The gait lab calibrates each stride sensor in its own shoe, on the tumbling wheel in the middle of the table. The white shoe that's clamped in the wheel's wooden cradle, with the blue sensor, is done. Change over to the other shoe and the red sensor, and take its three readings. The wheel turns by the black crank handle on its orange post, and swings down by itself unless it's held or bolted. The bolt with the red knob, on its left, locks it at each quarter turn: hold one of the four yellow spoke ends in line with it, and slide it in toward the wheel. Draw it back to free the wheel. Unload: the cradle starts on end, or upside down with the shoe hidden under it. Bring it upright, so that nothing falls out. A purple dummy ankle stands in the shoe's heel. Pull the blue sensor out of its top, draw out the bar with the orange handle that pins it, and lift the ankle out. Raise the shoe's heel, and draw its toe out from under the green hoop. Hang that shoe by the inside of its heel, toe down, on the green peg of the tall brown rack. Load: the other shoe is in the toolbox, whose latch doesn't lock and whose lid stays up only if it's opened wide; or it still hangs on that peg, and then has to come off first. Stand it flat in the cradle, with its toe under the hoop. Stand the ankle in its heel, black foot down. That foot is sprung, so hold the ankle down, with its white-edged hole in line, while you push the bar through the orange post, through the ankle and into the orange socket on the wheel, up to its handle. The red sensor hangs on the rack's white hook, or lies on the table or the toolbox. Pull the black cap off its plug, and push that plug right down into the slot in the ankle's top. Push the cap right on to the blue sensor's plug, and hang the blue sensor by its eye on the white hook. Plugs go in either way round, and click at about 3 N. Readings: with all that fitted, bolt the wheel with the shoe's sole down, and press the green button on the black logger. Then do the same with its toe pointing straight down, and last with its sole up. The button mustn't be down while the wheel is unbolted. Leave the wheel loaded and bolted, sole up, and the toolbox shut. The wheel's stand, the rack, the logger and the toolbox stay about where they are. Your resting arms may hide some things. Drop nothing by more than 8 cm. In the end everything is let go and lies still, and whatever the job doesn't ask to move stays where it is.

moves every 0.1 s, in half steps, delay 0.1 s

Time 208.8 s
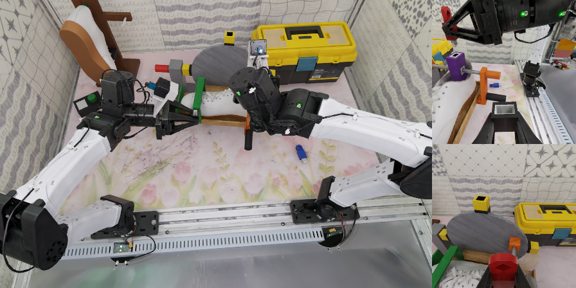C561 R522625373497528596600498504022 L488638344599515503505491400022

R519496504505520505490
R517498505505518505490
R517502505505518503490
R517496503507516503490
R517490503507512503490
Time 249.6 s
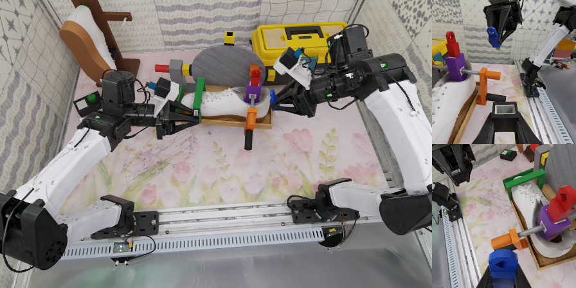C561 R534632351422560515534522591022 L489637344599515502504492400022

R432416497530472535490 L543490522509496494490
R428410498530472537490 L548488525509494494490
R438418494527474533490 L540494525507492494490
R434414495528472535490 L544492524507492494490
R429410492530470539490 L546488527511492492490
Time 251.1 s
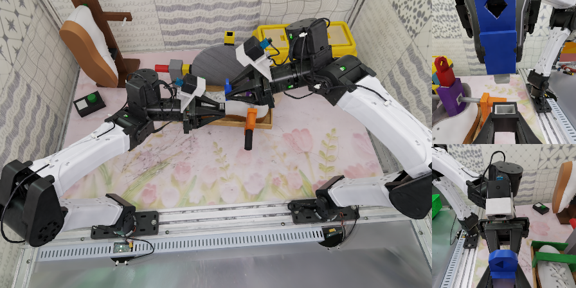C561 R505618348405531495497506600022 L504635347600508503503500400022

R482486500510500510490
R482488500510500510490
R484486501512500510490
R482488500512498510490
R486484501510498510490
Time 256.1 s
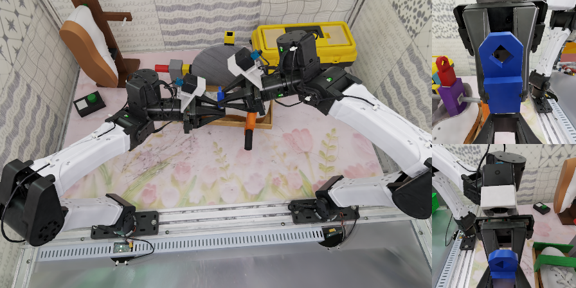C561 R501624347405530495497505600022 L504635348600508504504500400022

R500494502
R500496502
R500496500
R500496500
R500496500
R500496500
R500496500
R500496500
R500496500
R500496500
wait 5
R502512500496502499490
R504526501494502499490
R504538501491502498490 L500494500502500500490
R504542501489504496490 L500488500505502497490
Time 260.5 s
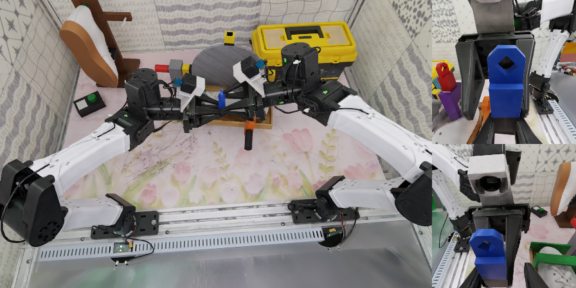C561 R503629348403524497498503600046 L504633347600507503503503400022

R499506496 L501526504489498508490
R499504496 L501524504489498506490
R499502496 L501520504491498506490
R497498496 L501516504493498506490
R497496496 L501514504495498503490
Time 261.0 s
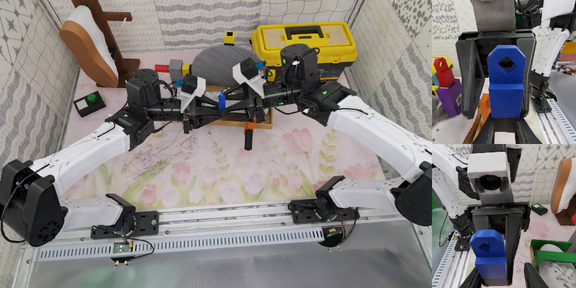C561 R503630348403525498499504600046 L504635347600509503503500400022

R526482497 L501510506
R555470499 L501510504
R569456498505496505500 L500510502
R554446485502500508500 L471506506498498502490
R532440469498502509500 L440504508498494502490
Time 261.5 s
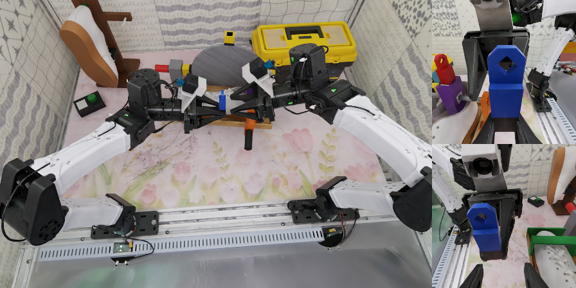C561 R510632350404529501503507600046 L504635348599510504504499400022

R519444465493506507500 L428502507
R510452467487514507500 L434506516498490500490
R498460472480524504500 L447518529496484501490
R496466478482524504500 L460526533493482504490
R499478486480532504500 L458530543493476504490
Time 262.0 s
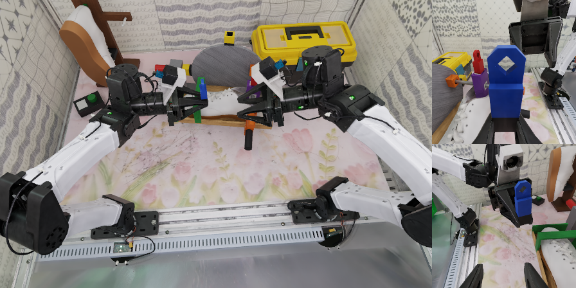C561 R513627343404529504508514599046 L492634356598509516516501401022

R500488492476538503500 L456532556495472503490
R501488494478534502500 L456532556495470503490
R504484497480538504500 L453534561494468501490
R508488500478542504500 L450532563494466501490
R508490498481538506500 L453530561496468501490
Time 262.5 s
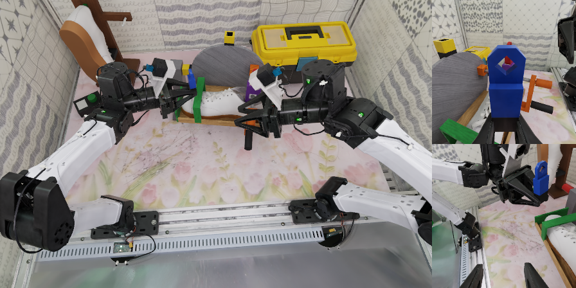C561 R512628338407534515525526593046 L484636367594510534534502406022

R511492502481540506506 L450530563496466501490
R513494503479544506506 L446528564496464499490
R511494504481540508500 L447528560496466499490
R516496507481542508500 L443528561496466499490
R518498511482546510500 L441528561496464499490
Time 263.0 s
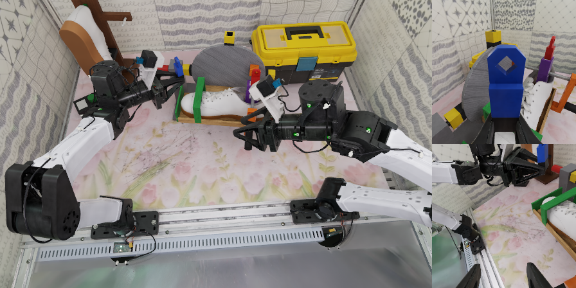C561 R513632333412540527542536583051 L474639380584511553553502415022

R518496509484544509500 L444526556496466499490
R520500510484546511505 L441524559498464498490
R521500514482548512500 L437522562500464498490
R521502514484546513500 L438520557500466498490
R522502516484548513500 L434516558500464498490
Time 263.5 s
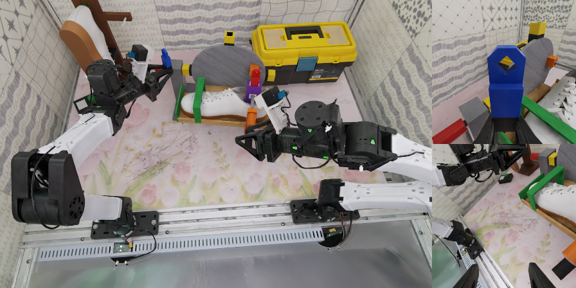C561 R516637330420545539558543569056 L464643391571512570570501429022

R524504518483550516500 L432510559502462500490
R524502518485546517500 L436504556504464499490
R524510520485548517500 L432500559504464499490
R526514517483550518500 L426498560506462499490
R522510516485546517500 L430496555508464498490
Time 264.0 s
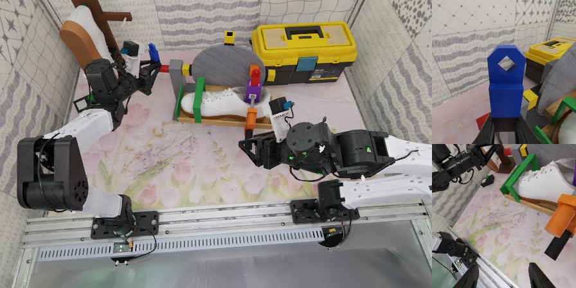C561 R519643330430549552571549551056 L452647402554514583584501445022

R522516518485546517506 L427498554507462496490
R522524520486548519506 L424498556507460496490
R522522518488544519500 L429494551507464496490
R522526518486546519500 L423494552508462498490
R522528520486548521500 L419494551508460498490
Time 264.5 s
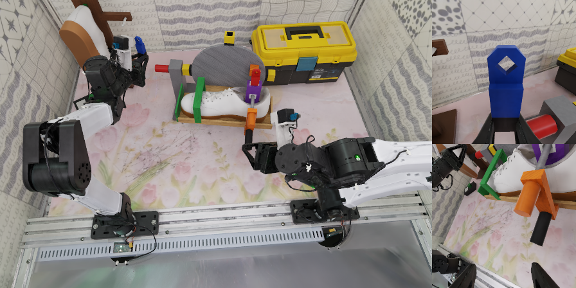C561 R523651330441552562579554529061 L440649413534514593594501465022

R520526518488544521500 L426494546508464498490
R520532518488544523500 L428500545506466499490
R516530519491542524500 L433502542505468497490
R514530518491538524500 L439502541507470496490
R509516514494530522500 L453500528505478497490
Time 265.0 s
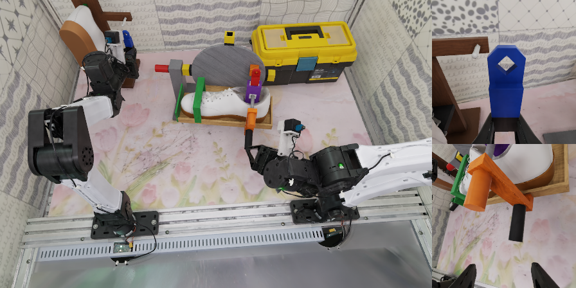C561 R527661332454555569580559506061 L428651422515513598599502484022

R500504518496524519500 L468500525506484499490
R493498524500518518500 L480500522506490499490
R489500527501514516500 L487502525506494499490
R489498525501512514500 L490506520506496499490
R484494520501508514500 L493504518506498499490
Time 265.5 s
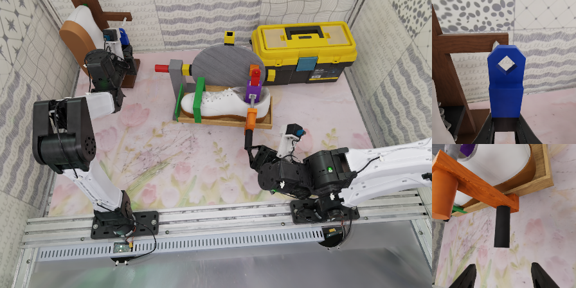C561 R528667335460556573578562496061 L424654427508512599600502492022

R483492518500504512500 L495502517506498499490
R483496516500504510500 L495500517506498499490
R483496516500502510500 L495500517
R484494511500502510500 L498498511
R486490509500502510500 L497496507
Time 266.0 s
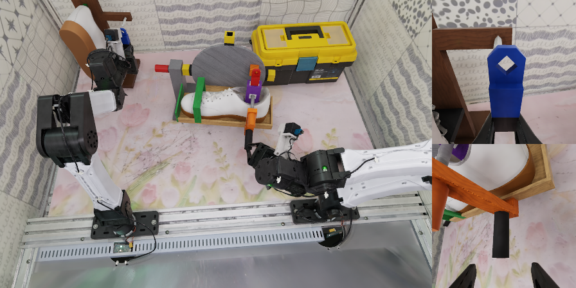C561 R527668338461555574577563494061 L424656430508512599600502492022

R487486505500502510500 L498494502
R489486504500502510500 L498494502
R491486504500502510500 L498494502
R491486504500502510500 L498494502
R493488504500502508500 L498496502
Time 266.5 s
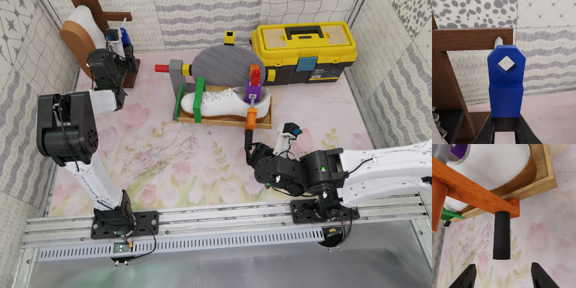C561 R526668338460554574576564494061 L423656430507511599600502492022

R495490503
R496492503
R496494501
R498494500
R498496500
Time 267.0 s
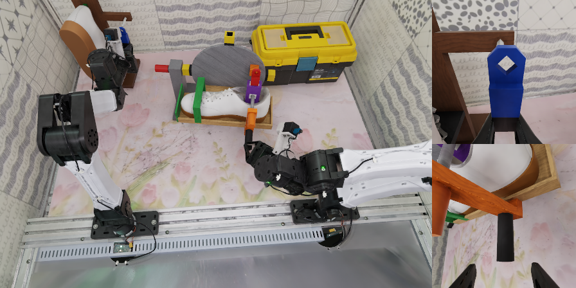C561 R526668338460553574575566493061 L423655431507510599600502493022

R498494500
R498496500
R498496500
R498496500
R498496500
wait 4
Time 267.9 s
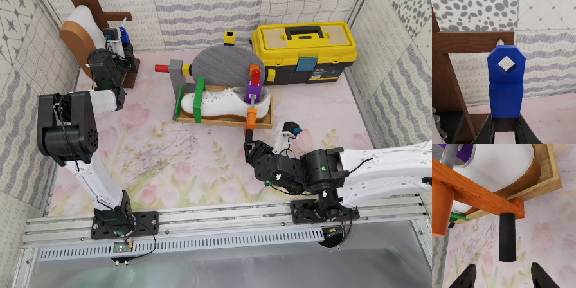C561 R525667338459553574574567493061 L423655431507510599600502493022

L499502506
L497504513
L497504515
L497506515
L497506513
L497506513
L498506509
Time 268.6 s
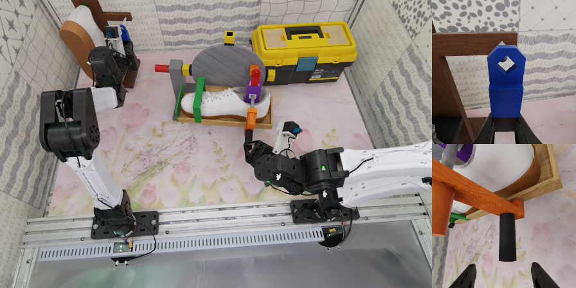C561 R525667338459553574574567493061 L423655434507509599600502493022

L496506503
L498504500
L498504498
L498504498
L498504498
L498504498
L498504498
L498504498
L498504498
L498504498
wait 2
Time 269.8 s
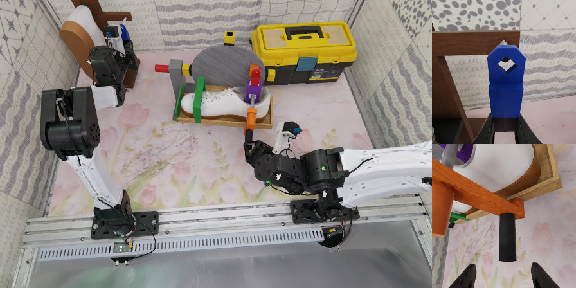C561 R525667338459553574574567493061 L423656435507510599600502493022

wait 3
L501500506
L500500512
L501498514502500500490
L502500518
L504504518
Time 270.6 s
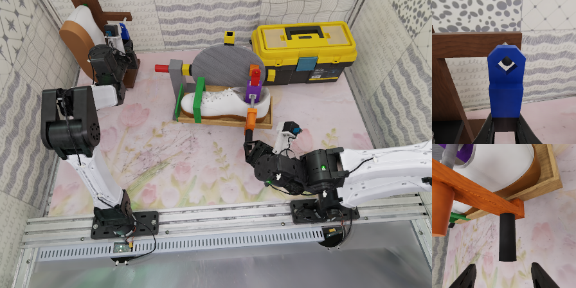C561 R525667338459553574574567493061 L422656436507509599600502493022

L504502518
L506502517502502500490
L506502519
L506502517
L506500519
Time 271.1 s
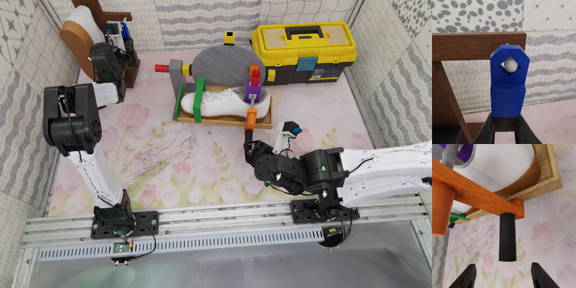C561 R525667338459553574574567493061 L422656439507509599600502493022

L508502519502502500490
L508502519
L509502513
L508500509
L507500505
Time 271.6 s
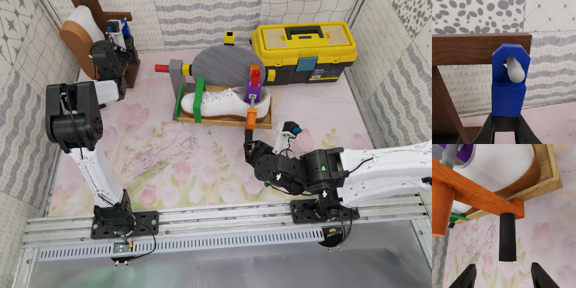C561 R525667338459553574574567493061 L422656441507508599600502493022

L507500505
L509502504
L509502504
L507500505
L503498504
L502498502
hold
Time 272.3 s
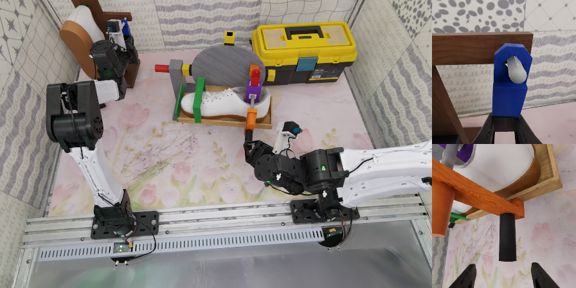C561 R525667338459553574574567493061 L422656442507508599600502493022

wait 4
L500498500502500500514
L500500500500500500508
L500502500500500500536
L500506500496500501527
L500506500496500501515
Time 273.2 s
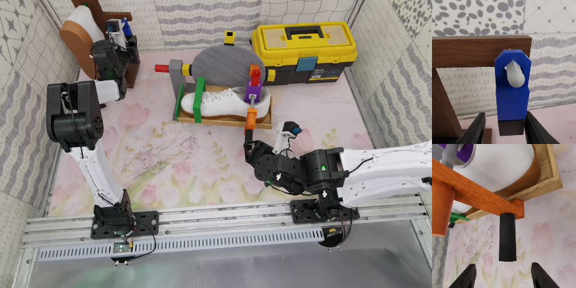C561 R525667338459553574574567493061 L422656442507507600600502493050

L500508500
L500508500
L500508500
L499492474
L496476448
L494466432
L499456416500498500494
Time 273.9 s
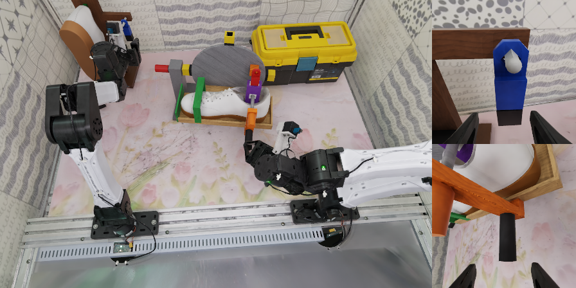C561 R525667338459553574574567493061 L422657439507510599600501493058

L502456410500496498494
L502476410494494499500
L500494408487488497484
L495508407482484493484
L494520401480480490492
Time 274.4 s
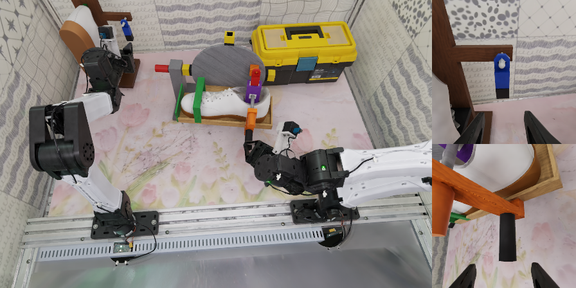C561 R525667338459553574574567493061 L423649423504511599600501496041

L492520428482484491500
L476528431479480488484
L461538428474476485484
L461544426474476485492
L446546434472472483487
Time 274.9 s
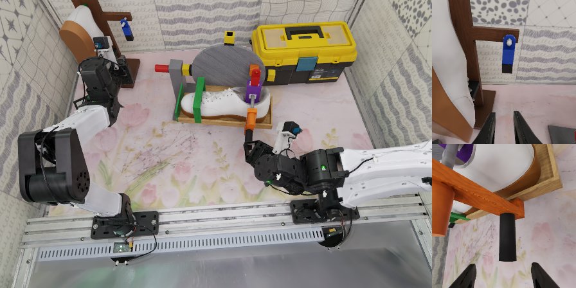C561 R525667338459553574574567493061 L422650410496521598600495506022

L431554441469470480487
L437556450472474481494
L434560458474474481492
L434558466473474479492
L437552472478476480500
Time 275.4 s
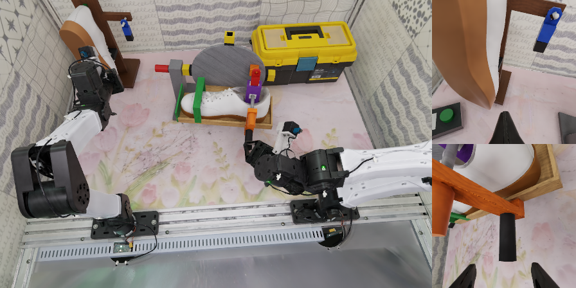C561 R525667338459553574574567493061 L411658402484537592597487522000

L433556483478476480500
L433558491478476480500
L434556495480478480500
L434558499480478480500
L437560503481478479500
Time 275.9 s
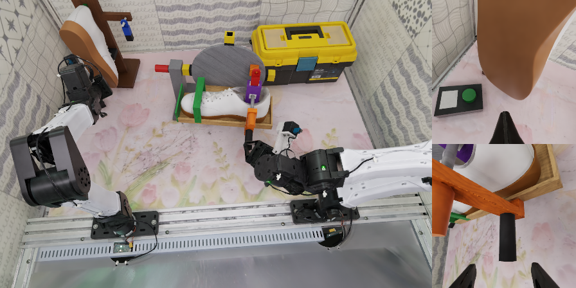C561 R525667338459553574574567493061 L397669401475552582590481540000

L440560506481480479500
L457546501487486484500
L465538501489488486500
L472532502491490487500
L473532506491490487500
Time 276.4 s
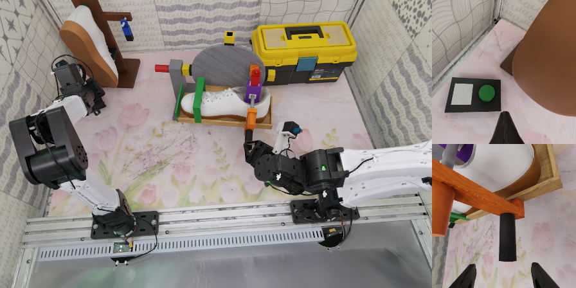C561 R525667338459553574574567493061 L387678403471562573583478552000

L474532501492492489500
L479526498492492489500
L483522497494494491500
L485518497494494493500
L485518497494494493500
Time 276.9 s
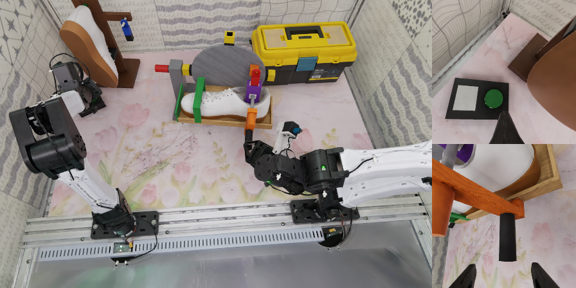C561 R525667338459553574574567493061 L383683405470566569579477556000

L485520497494494493500
L483518497494494493500
L486516493497496495500
L490510492497496495500
L494506491
